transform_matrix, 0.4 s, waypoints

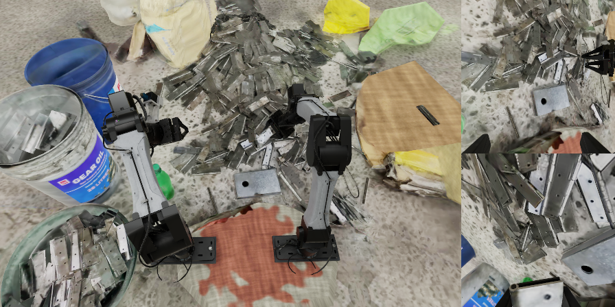R 437 -115 200, 20 48 -85, -65 -58 -48, 39. L 285 209 404, 56 -41 -72, -8 -89 44, 76. Camera -193 44 1030, 54 0 -84, -2 -100 -1
right matrix: 0.730 -0.654 0.198 0.437 -0.653 -0.583 0.483 -0.115 -0.200 -0.481 -0.853 0.200; gripper: 0.039
left matrix: 0.827 -0.080 0.556 0.285 0.188 -0.893 -0.409 0.209 0.529 0.443 -0.724 0.404; gripper: 0.076

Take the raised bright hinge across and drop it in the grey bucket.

right matrix: 0.686 -0.702 0.193 0.421 -0.677 -0.518 0.522 -0.053 -0.267 -0.489 -0.831 0.260; gripper: 0.000
left matrix: 0.794 -0.130 0.594 0.288 0.244 -0.826 -0.508 0.198 0.557 0.549 -0.624 0.404; gripper: 0.075
